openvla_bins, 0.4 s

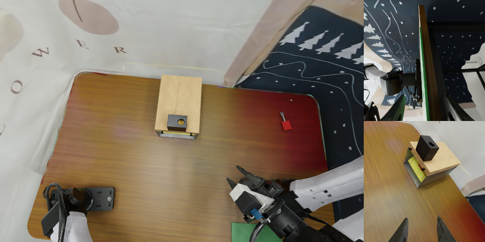R 136 139 419, -55 -53 65, 58 -80 -17, 35. L 173 449 505, 88 -41 21, -9 30 95, 50. Camera 609, 2 -27 -96

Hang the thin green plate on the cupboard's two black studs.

128 128 128 128 128 128 93 128 128 128 128 128 129 140
